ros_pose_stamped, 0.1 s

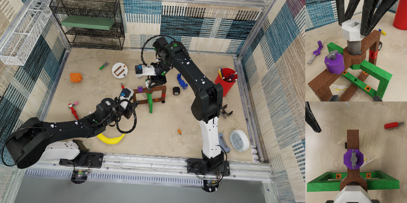R 349 1 192, -8 48 -88, 98 20 2, 36. L 266 67 156, 73 -62 -28, -65 -76 1, 34. Camera -184 -28 946, 49 1 -87, 6 -100 2
right_pose: {position: {x: 0.3488, y: 0.0008, z: 0.1916}, orientation: {x: -0.611, y: -0.751, z: -0.166, w: 0.187}}
right_gripper: {position: 0.0360}
left_pose: {position: {x: 0.2663, y: 0.0675, z: 0.1555}, orientation: {x: 0.751, y: -0.274, z: 0.563, w: 0.210}}
left_gripper: {position: 0.0336}

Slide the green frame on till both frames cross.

right_pose: {position: {x: 0.3480, y: 0.0009, z: 0.1846}, orientation: {x: -0.610, y: -0.753, z: -0.156, w: 0.191}}
right_gripper: {position: 0.0000}
left_pose: {position: {x: 0.2663, y: 0.0675, z: 0.1555}, orientation: {x: 0.751, y: -0.274, z: 0.562, w: 0.210}}
left_gripper: {position: 0.0340}
